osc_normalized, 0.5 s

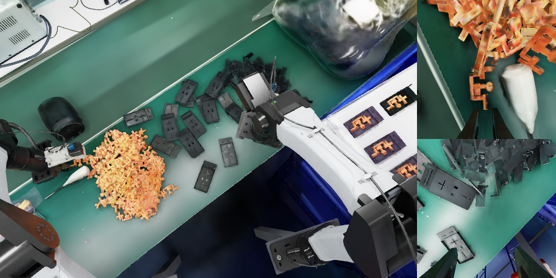R 318 -193 88, 14 -10 -99, -56 -83 1, 67. L 412 346 20, -2 -27 -96, -100 -1 3, 18. Camera 152 -2 779, 27 -8 -96, -31 -95 0

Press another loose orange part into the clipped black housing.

[0.000, 0.000, 0.000, 0.000, 0.000, 0.000, -0.47, -0.005, -0.004, -0.009, 0.000, 0.000, 0.000, 0.62]
